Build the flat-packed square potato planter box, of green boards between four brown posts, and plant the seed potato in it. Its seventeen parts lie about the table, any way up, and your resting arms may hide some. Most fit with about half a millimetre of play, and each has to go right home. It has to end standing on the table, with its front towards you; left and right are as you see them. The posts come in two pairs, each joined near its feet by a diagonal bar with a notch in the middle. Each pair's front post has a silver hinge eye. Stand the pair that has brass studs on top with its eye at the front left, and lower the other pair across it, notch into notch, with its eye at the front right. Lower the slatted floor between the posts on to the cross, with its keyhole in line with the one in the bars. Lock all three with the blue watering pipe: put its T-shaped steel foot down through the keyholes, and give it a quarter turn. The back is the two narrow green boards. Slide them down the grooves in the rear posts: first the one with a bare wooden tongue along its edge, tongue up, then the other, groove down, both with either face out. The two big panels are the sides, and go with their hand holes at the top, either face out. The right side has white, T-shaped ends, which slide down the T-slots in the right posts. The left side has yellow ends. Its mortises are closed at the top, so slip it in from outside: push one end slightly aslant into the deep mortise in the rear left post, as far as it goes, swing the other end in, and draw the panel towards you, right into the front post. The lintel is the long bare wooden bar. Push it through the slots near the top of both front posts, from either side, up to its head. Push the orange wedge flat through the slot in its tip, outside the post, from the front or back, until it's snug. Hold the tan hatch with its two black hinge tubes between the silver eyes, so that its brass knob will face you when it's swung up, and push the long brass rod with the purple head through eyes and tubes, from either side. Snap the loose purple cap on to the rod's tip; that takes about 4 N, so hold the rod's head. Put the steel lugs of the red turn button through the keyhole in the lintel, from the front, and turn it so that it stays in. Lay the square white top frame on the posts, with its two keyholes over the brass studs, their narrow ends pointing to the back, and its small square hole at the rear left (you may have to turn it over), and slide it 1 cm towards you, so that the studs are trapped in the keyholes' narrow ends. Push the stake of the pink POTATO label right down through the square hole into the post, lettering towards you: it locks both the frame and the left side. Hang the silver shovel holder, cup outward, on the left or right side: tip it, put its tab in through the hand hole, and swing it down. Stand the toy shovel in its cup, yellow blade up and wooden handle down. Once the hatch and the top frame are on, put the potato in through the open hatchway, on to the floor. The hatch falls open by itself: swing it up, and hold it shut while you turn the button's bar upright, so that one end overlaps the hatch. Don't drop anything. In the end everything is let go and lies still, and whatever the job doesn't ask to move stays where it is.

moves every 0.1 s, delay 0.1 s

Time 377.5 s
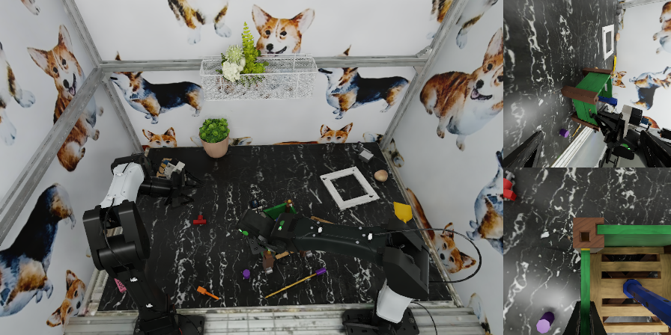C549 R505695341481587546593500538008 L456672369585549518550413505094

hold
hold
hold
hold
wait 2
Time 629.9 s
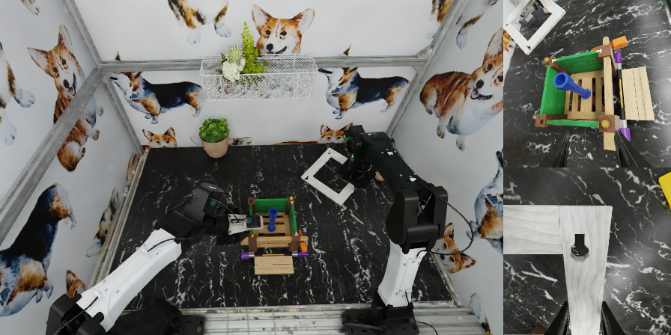C549 R588687386515598514571499430030 L498672339569566530506536407044

R490462501510487491490 L537479523508493498500
R491465502510489493490 L529482518507495497500
R492463503510489493490 L529482520508494497500
R493463503510489493490 L531482521508494497500
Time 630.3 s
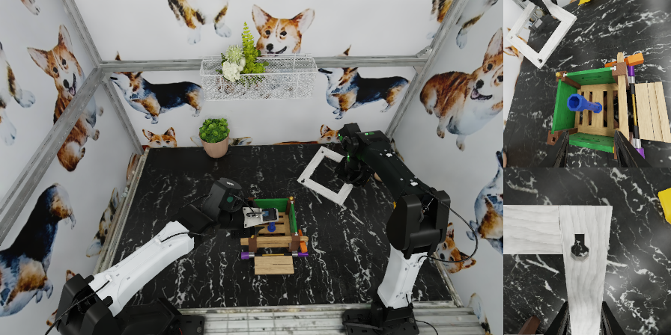C549 R585682385518596519579497439030 L508669344567565535508540409044

R490461503510487492490 L540480524509494497500
R492466502510490493490 L532482518508495497500
R491465502510489493490 L531483518508494497500
R492464502511489493490 L533483519508494497500
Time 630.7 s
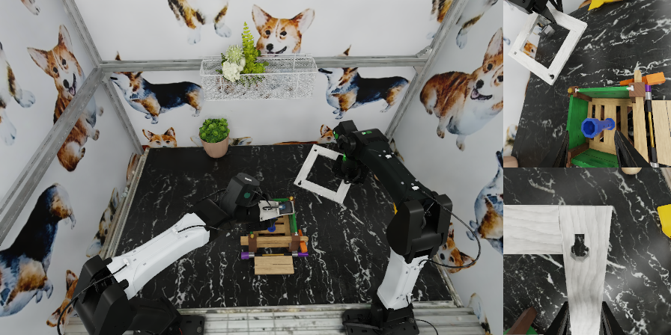C549 R581677384520595525586495450030 L518666349566563540510546412044

R489462502511487492490 L541482523509494497500
R492466503511490494490 L532485517508495497500
R492465503511490494490 L531486517508495497500
R492465503511489494490 L533485518508495496500
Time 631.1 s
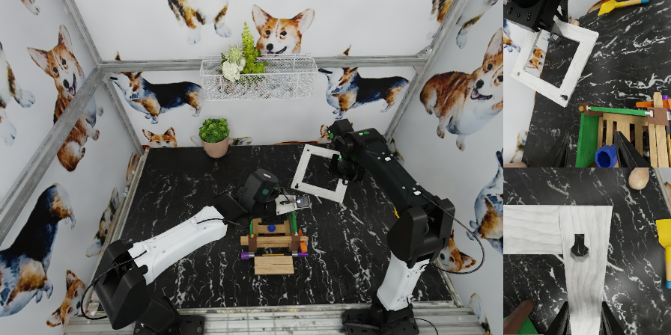C549 R577672383521593531592492461030 L528664354565561546513551415044

R489463503512487493490 L542483522509495496500
R491466503511490494490 L534486516507496496500
R488462503513488493490 L519489510505496497500
R486460503514485492490 L507490505504497497500
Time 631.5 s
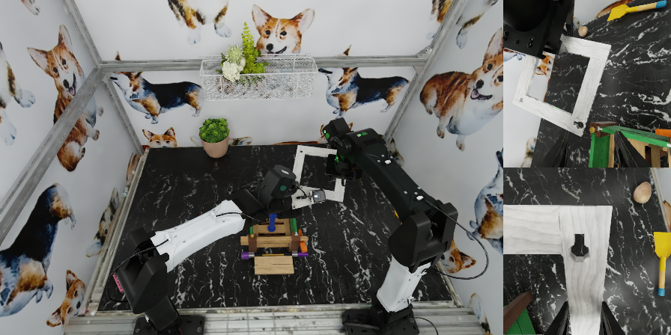C549 R574668383522591536595488472030 L538662359564558551514555418044

R488463503513488494490 L505490503503497496500
R487463504513487494490 L505491502502498496500
R489465506514488495490 L505491501502498496500
R488466506514488495490 L505492501502499497500
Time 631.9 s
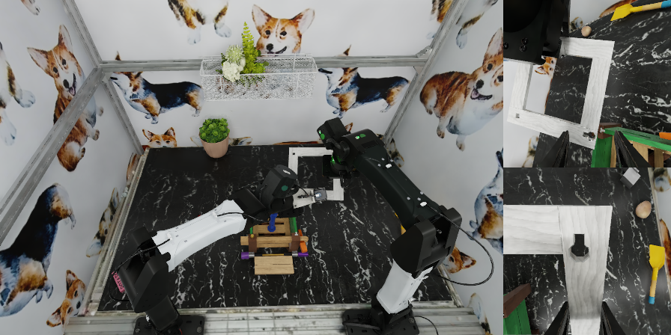C549 R569663381522588542597482486030 L538661360563557552516556419044

R490468506513491497490 L504494500
R492471506513492497490 L502496500
R493474507512493497490 L501498500
R492475507512493497490
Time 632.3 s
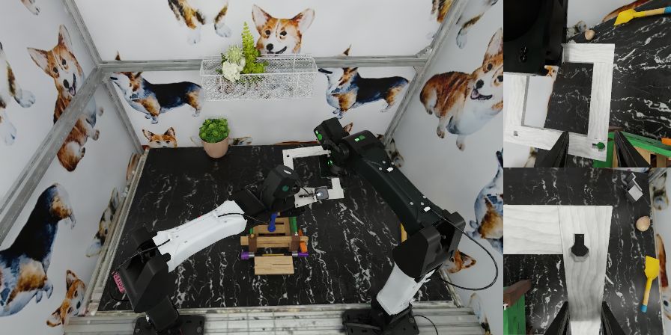C549 R566659381520585548598479497030 L539660360564555554518557420044

R491476506512493498490
R492477505511494498490
R492477505511494498490
R495479506511496499490
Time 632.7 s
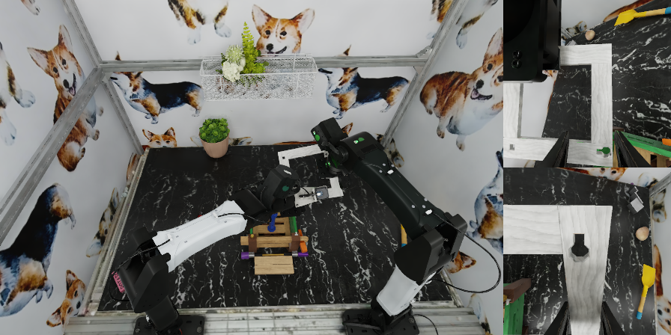C549 R563657380519583552597475505030 L539660360564555554518557420044

R497481506510498500490
R499482506510500501490
R499482506509501502490
R499483506509501502490
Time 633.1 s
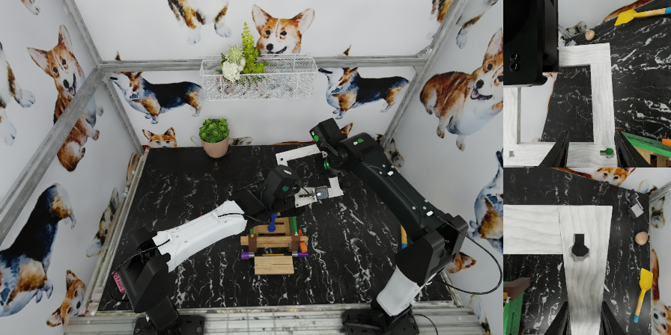C549 R563657380519582554596473508030 L539660360564555554518557420044

R499483506509501502490
R499484505508501502490
R499489504506501502490
R500495503503501501490
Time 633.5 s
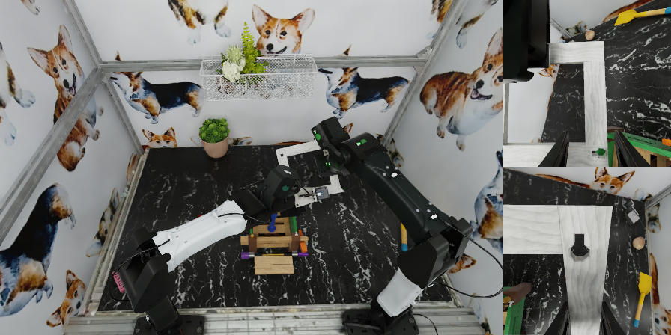C549 R562653381518579559596474506030 L539660360564555554518557420044

hold
R500502501
R500503500
R500503500
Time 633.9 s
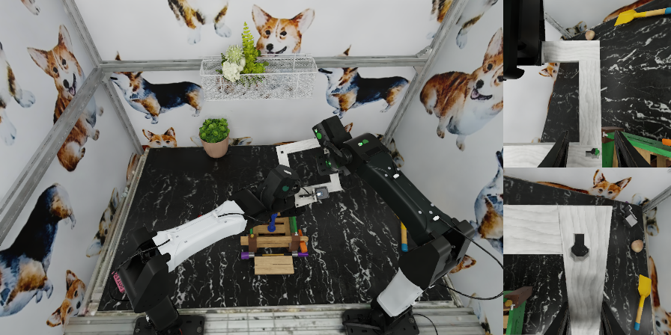C549 R562652382517578561597474505030 L539660360564554554518557420044

R500503500
R500502500
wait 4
L506506506
L512511511
L513513512
L513516513
L511513512
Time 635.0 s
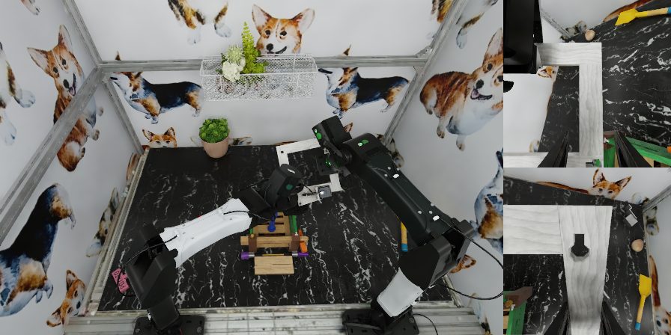C549 R562652382517578560597475505030 L542662362564555554518557420044

L512507513
L511505512
L509505510
L508506509
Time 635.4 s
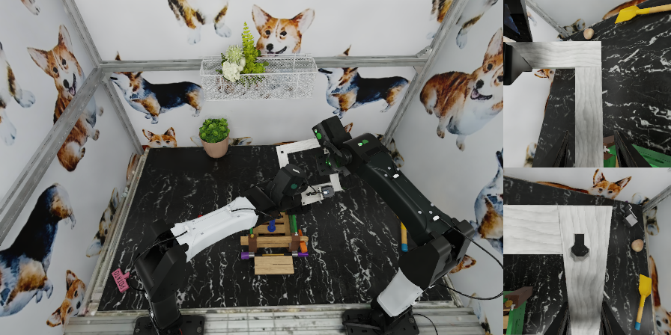C549 R562652382517578560597475505030 L545665364564556553518557420044

L508506509
L509506509
L508507509
L506506507
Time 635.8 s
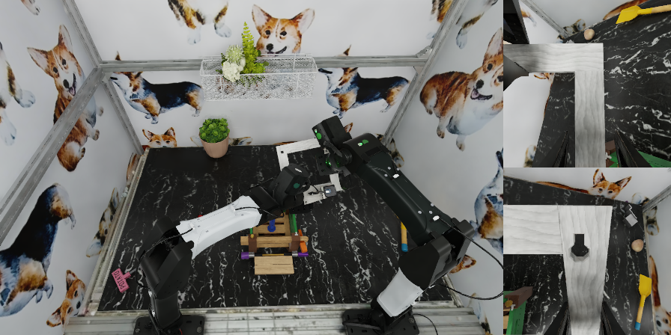C549 R562652382517578560597475505030 L547666366564556553518557420044

L504504505
L504503504
L503502504
L503502504
L503503504
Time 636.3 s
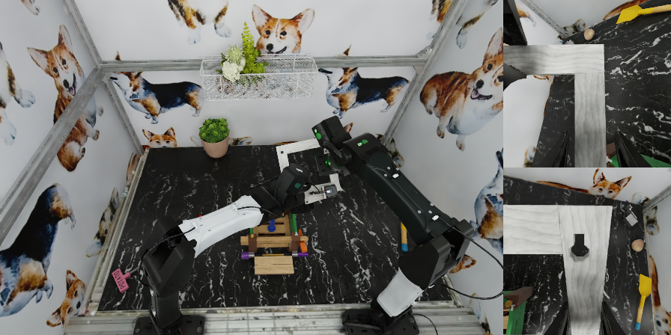C549 R562652382518578560597475505030 L547667366564555554518557420044

L503503503
L502502502
hold
hold
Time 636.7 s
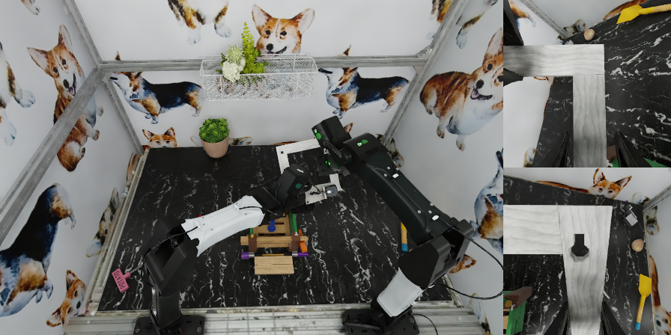C549 R562652382518578560597474505030 L548668367564555554518557420044

hold
L499500500500500500460
L499500500500500500460
L499500500500500500472
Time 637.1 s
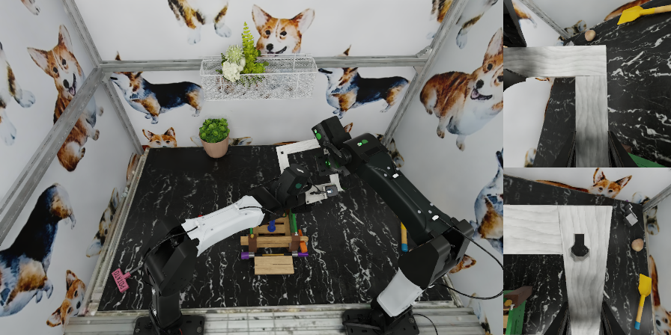C549 R562652382518578560597474505030 L548667367564555554518558420029

L499500500500500500472
L499500500500500500472
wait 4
R499500500500500500514
R500500500500500500514
R499495496500500500512
R498491493
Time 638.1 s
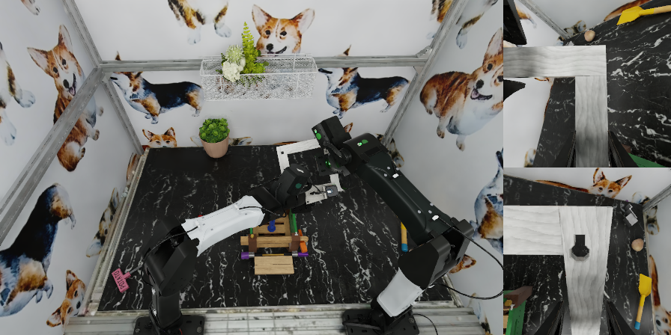C549 R562652382518578560597474505042 L548667367564555554518558420029

R495480484
R493470477
R496476480
R502488486
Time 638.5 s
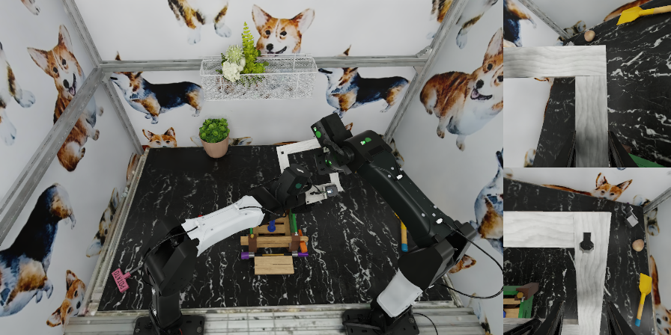C549 R559646379515577562597477506042 L548667367564555554518558420029

R507501491497502497500
R506501494498502497500
R505500496499501497500
R504499497
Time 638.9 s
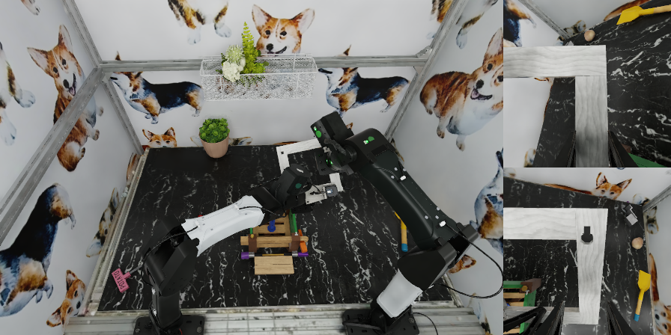C549 R560645377515578560597476506042 L548667367564555554518558420029

R503499498
R502498499
R501498500
hold
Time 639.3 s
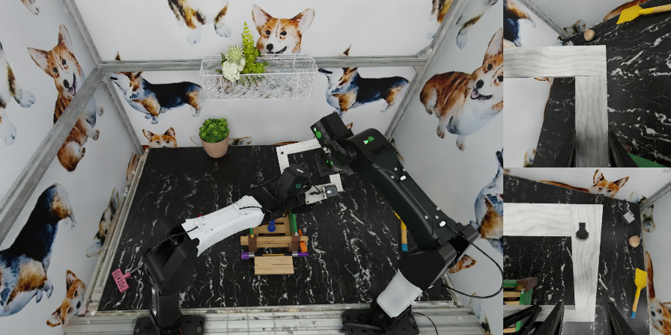C549 R561645376518578560597474505042 L548668367564555554518558420029

hold
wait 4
L497498485495501502490
L494496470491502503490
L492495461488503504490
